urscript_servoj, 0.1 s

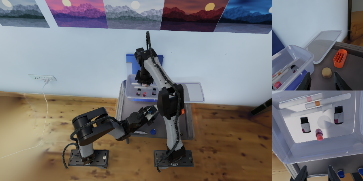R joints 21 124 121 -87 0 37, 388 -76 155, 1 0 -100, -26 -97 0, 33. L joints -61 105 29 68 -10 11, 243 -142 130, 63 -76 -14, -77 -60 -21, 40. Camera -116 -32 913, 52 1 -85, 1 -100 0
servoj([0.3747, 2.1706, 2.1166, -1.5130, -0.0046, 0.6374]) # right
rq_move(165) # right
servoj([-1.0559, 1.8397, 0.5054, 1.1904, -0.1750, 0.1908]) # left
rq_move(147) # left

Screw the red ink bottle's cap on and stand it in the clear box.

halt
